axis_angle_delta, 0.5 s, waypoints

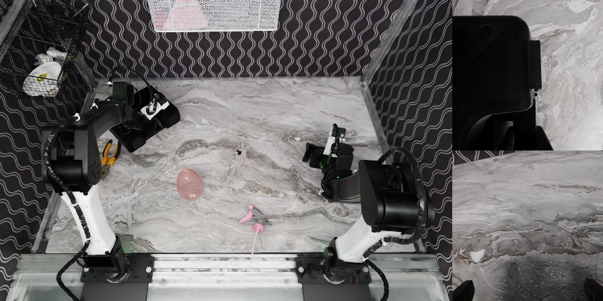R 383 -333 41, 87 -7 -49, -15 -98 -12, 93. L 475 242 49, 38 -40 -84, -72 -70 1, 17. Camera -102 -22 852, 51 2 -86, 0 -100 -2

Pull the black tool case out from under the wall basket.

right position: 0.0 0.0 0.0
left position: 0.0 0.4 3.8; rotation: 0.65 -0.13 0.75 1.7; gripper: 0.0
